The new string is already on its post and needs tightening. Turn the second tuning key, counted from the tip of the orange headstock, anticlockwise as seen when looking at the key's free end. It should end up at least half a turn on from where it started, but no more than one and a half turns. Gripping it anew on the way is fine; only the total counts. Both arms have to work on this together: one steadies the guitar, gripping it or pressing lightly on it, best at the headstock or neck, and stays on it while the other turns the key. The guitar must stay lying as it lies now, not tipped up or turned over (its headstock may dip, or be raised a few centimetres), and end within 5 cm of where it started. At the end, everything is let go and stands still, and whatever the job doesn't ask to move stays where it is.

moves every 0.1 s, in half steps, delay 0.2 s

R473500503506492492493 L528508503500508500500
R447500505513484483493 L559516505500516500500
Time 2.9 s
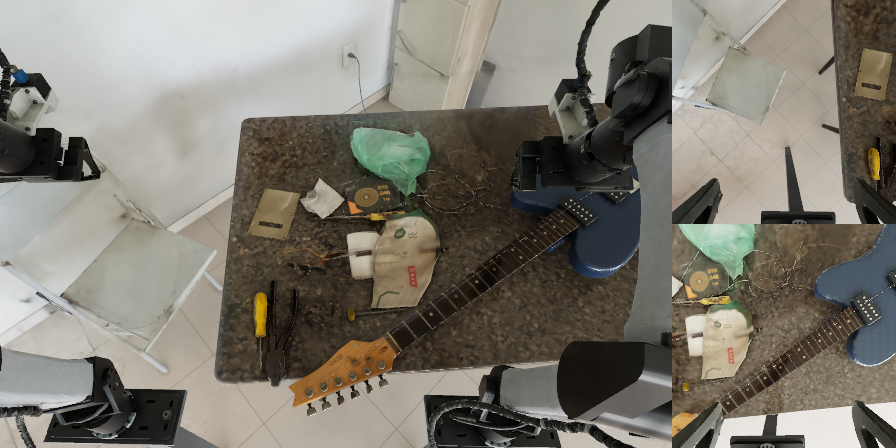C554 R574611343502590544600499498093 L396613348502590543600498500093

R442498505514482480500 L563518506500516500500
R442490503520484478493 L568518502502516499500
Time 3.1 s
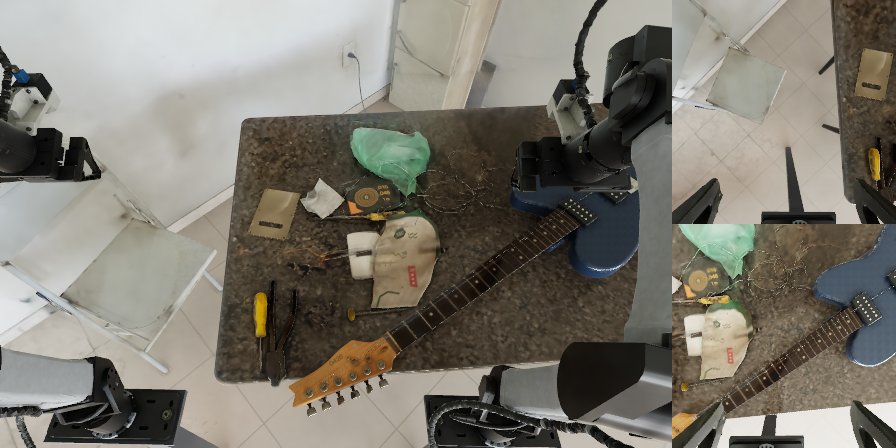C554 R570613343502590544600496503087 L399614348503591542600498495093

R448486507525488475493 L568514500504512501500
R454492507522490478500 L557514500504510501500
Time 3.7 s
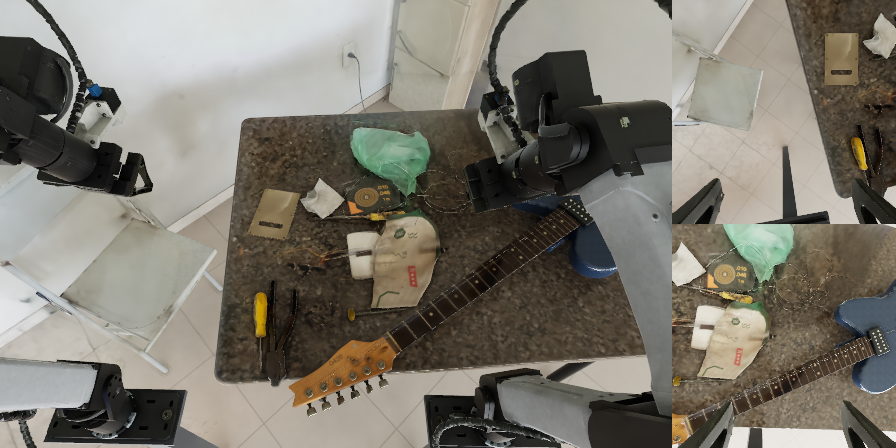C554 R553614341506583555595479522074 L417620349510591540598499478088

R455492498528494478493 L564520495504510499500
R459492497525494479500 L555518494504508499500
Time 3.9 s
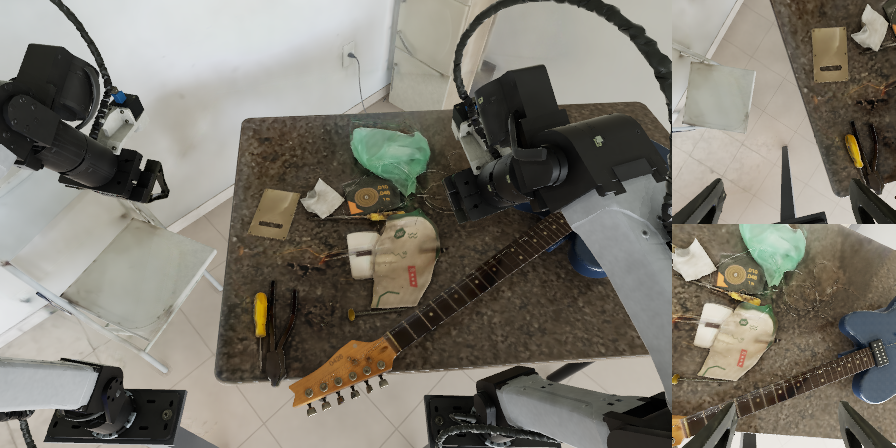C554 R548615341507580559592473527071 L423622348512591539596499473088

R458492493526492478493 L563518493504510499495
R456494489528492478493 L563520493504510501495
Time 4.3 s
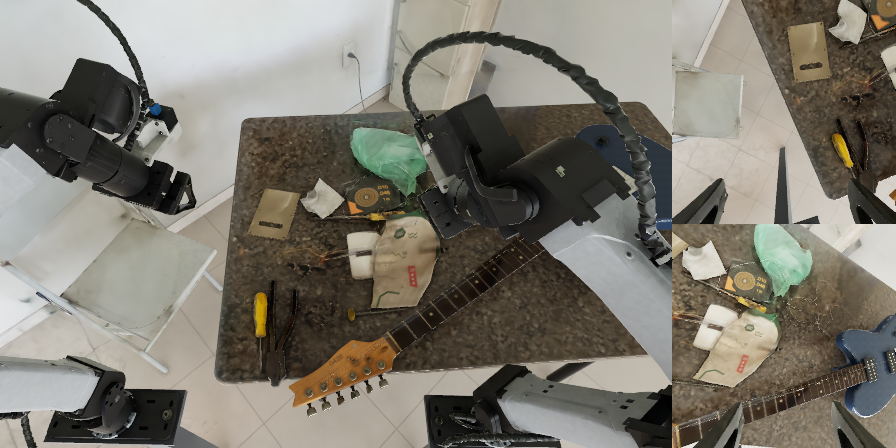C554 R537617337508574567584459535061 L434626346516591538593499464083

R463498483532494481493 L563526493502510499500
R465498484528494484500 L556524496502508499500
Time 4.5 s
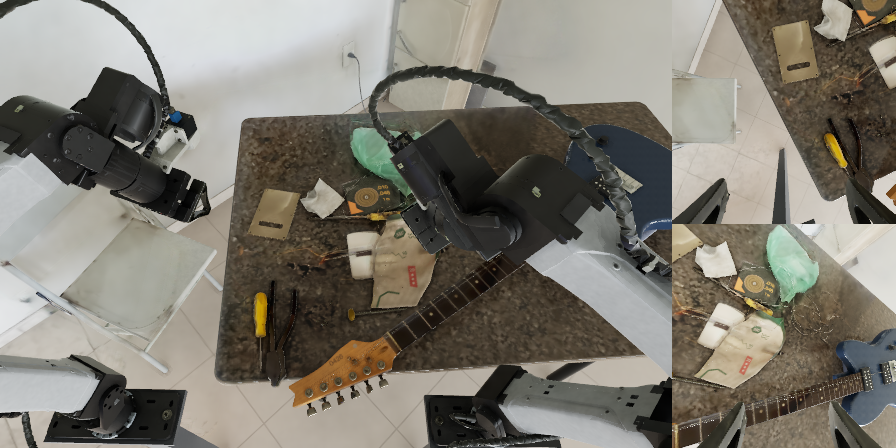C554 R533618335509571570580453538058 L439627345518591538591499460083

R463500479528492482492 L565532493501510502495
R463502477530492481493 L568534494501508502495
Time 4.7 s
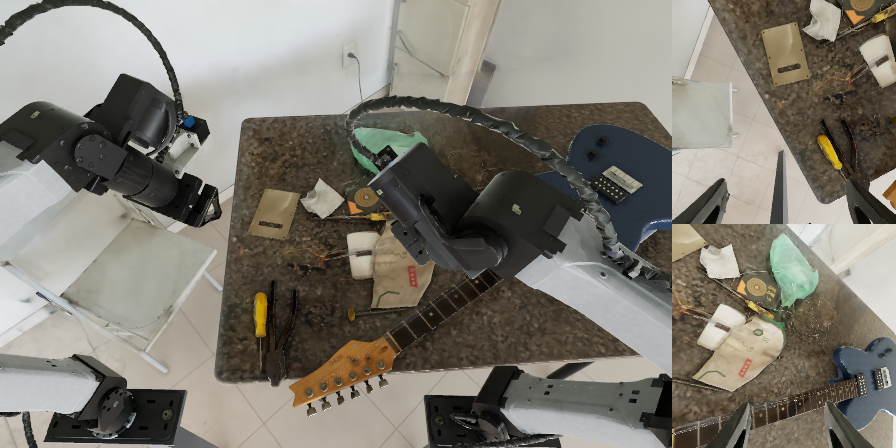C554 R527620332507567574573446541054 L445629344520591538589499455083

R465506478528494482500 L559530495501506502500
R464514474527492480493 L563532491500508500500
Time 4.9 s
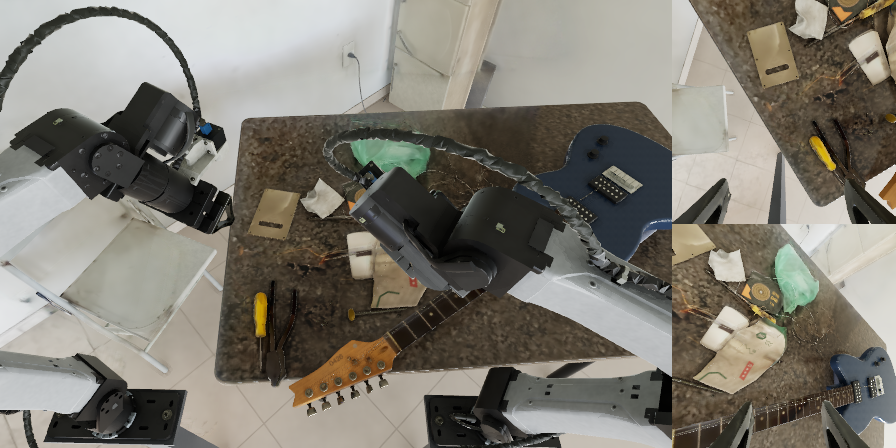C554 R524620330507562578569441541047 L450631343521591537588499452079

R464514470529492480493 L564530489501508502500
R469512470528492482500 L556528491501506502500
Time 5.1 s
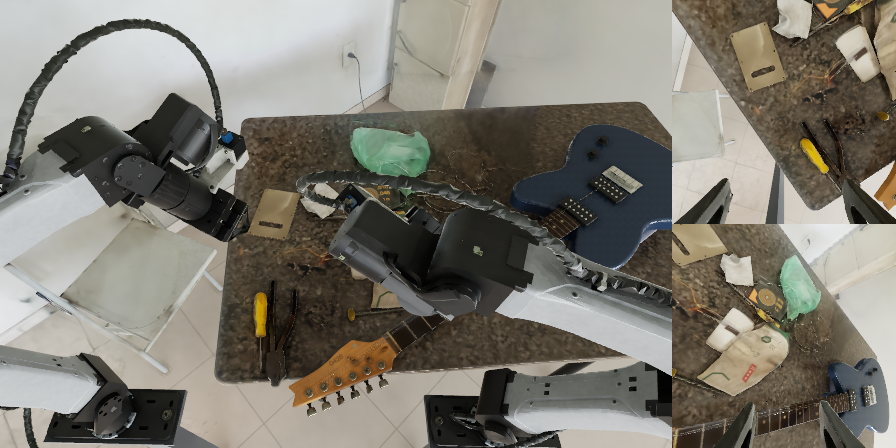C554 R520623327506559581564435542044 L456633342522591536585499448079

R472516467527490480493 L565530486501508502500
R475520464529488480493 L564532484501508502500
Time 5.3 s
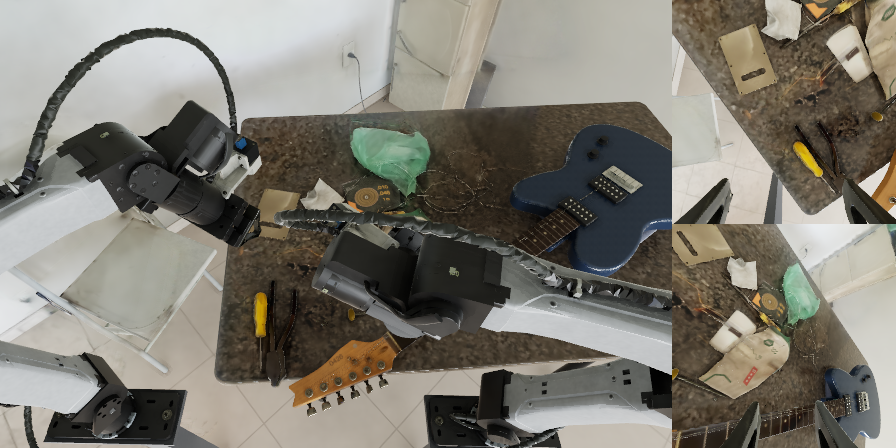C554 R515625323504555584557430543040 L461635340524591535583500444079

R480518465527490480500 L557530487501506502500
R479524463526488478493 L561532481499508503494
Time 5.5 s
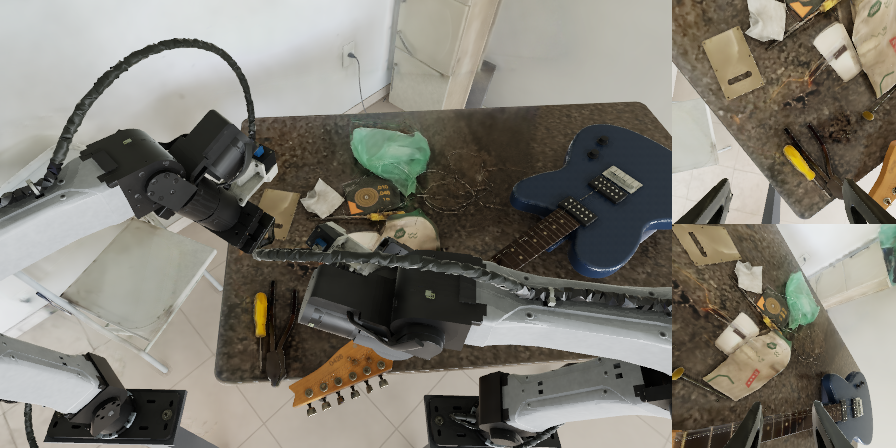C554 R512628320502551586552426542034 L466637339525591534581500442079

R480526460529488480493 L561532481501506502494
R483522462527486480500 L556528483501506502500
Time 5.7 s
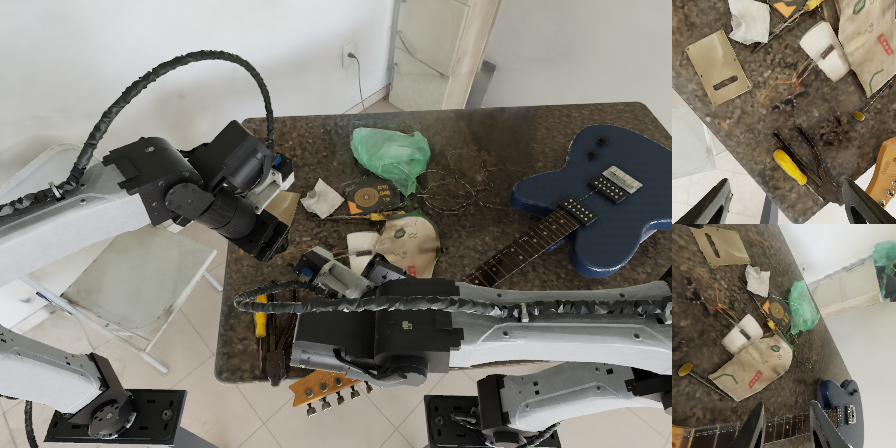C554 R509631316501547588546421542031 L471639337526591533579500439076

R483526457529486480492 L561526479500506500500
R483526457530484481493 L562524479502506499500
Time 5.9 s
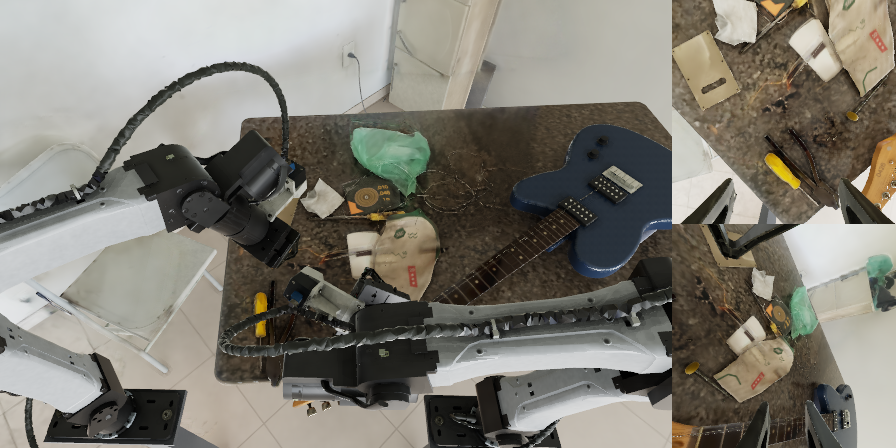C554 R506635312498543590539417541027 L476641334526591531576500436074

R486528458527484480500 L559520480502506499500
R487530456527482480500 L564518476502506499500
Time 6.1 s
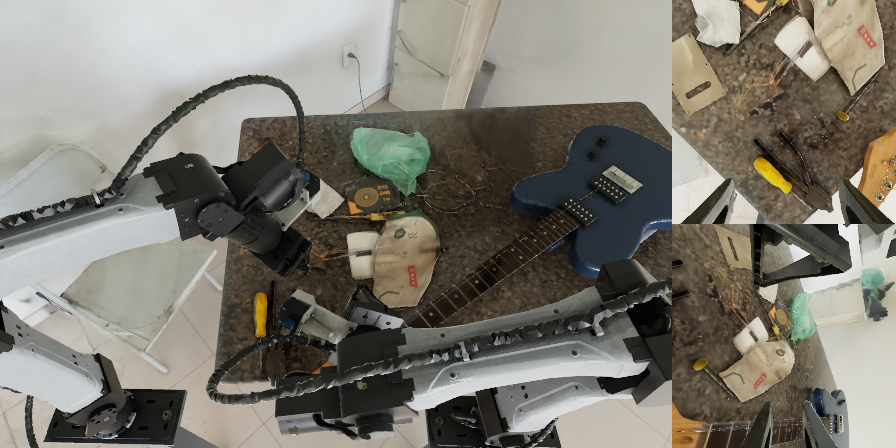C554 R504638308496539592533414538020 L481644332527591530575500434074

R489532455528482482500 L564514478504506499500
R488532453529480480500 L564510478503504497500
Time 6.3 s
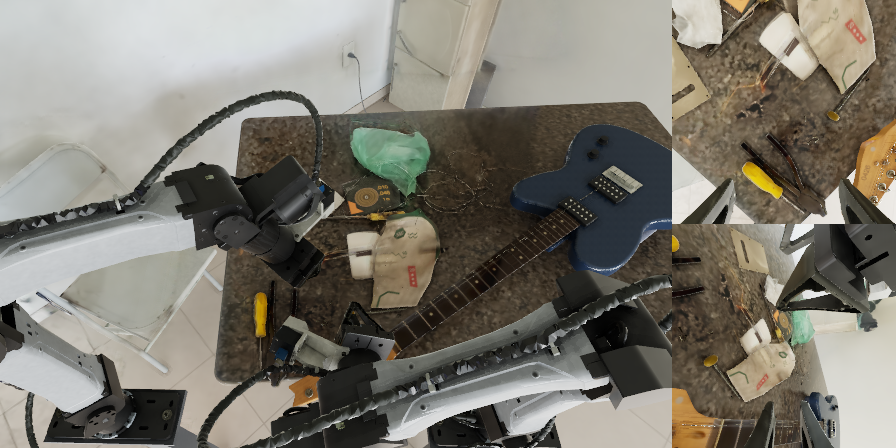C554 R502643303494536593526411536020 L485646329527592529572500431074

R490536453529480480500 L565512474503506497500
R492536452527478480500 L563512474503504497500
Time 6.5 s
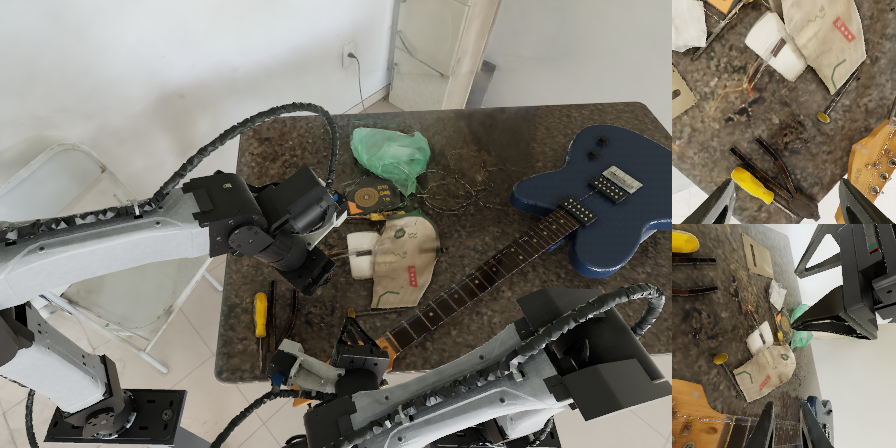C554 R501647299491532594519408533020 L490648326528592528570500428074

R492538452527478480500 L562512472504506499500
R494542451525478479500 L562514471504506499500
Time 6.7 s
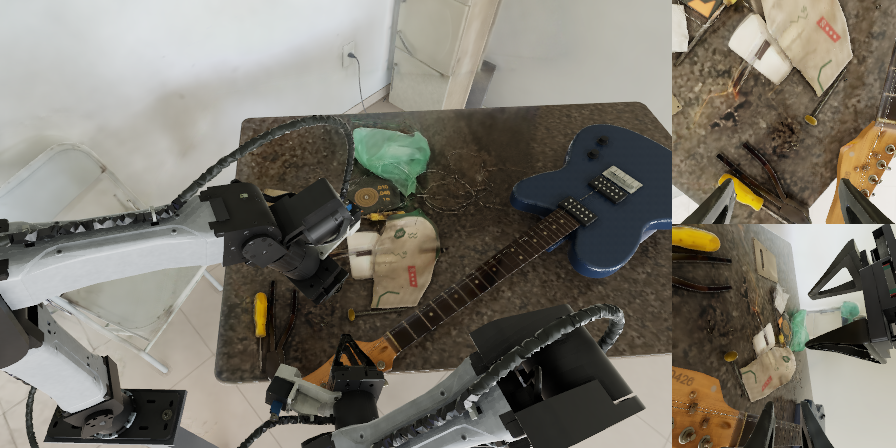C554 R500652294487528595513405530020 L495649324529592527568500427074

R494544451525478479500 L561514469502506499500
R495546449524478477500 L561514467502504499500
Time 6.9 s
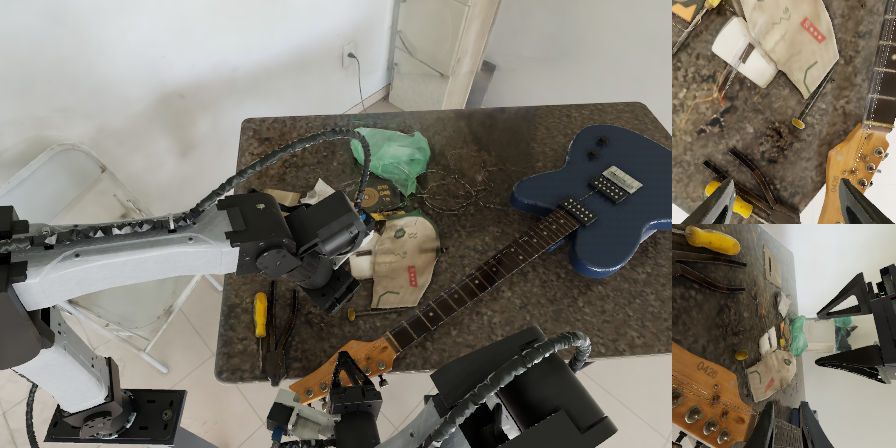C554 R499657290484524596507404526020 L499651320530592526565500424074

R499524466520484483500 L542508480
R499526466518484483500 L539510478504502499500
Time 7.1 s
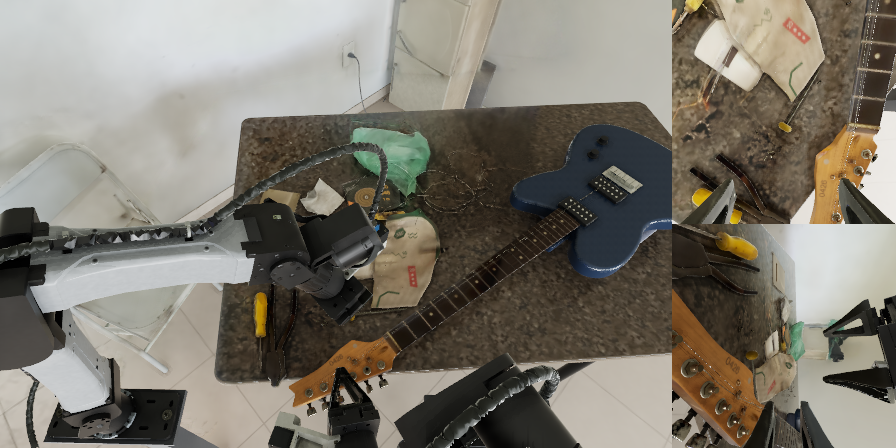C554 R499663285479521596500402521020 L504653317531592525563500422074

R500532462518484483500 L542512473504502499500
R499544454520482478500 L549514469504504499500
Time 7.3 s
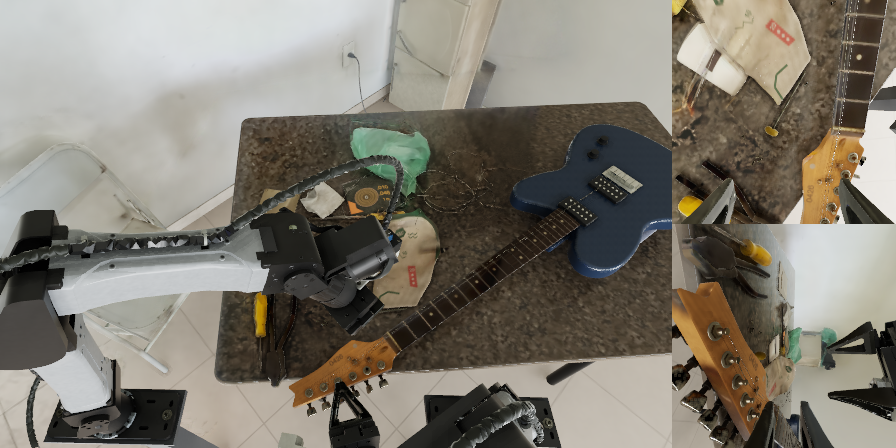C554 R499666283476519595497402519020 L507653315531592524562500421074

R502536463517486482500 L542512473
R504528473514492485500 L535510480502502499500
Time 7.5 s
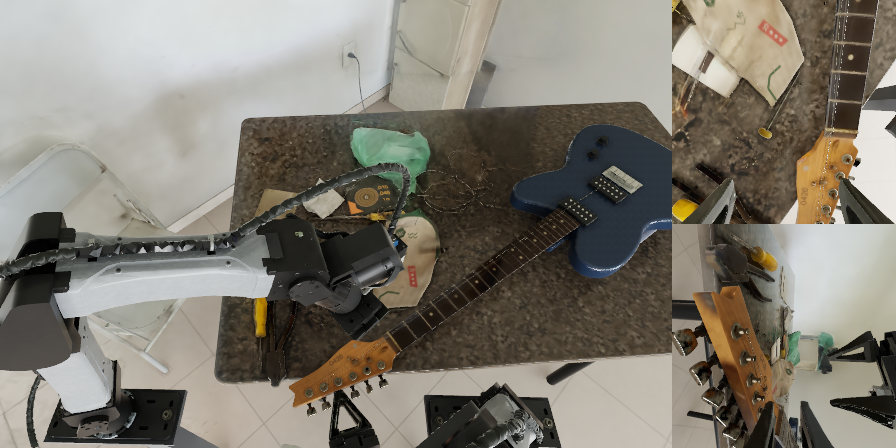C554 R498670279471516594491401514020 L510655312532592524560500420074

R506522479511494488500 L529506486
R506524479513492487500 L529504486502500499500
